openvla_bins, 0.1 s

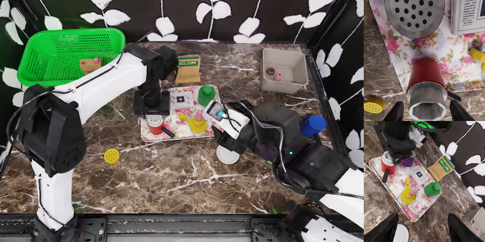R 107 -9 567, -44 -39 81, 56 -82 -9, 65. L -87 -17 713, -1 50 87, 100 1 1, 59. Camera 719, 1 -45 -89

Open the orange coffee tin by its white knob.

128 128 128 128 128 128 181 127 122 118 129 128 127 163
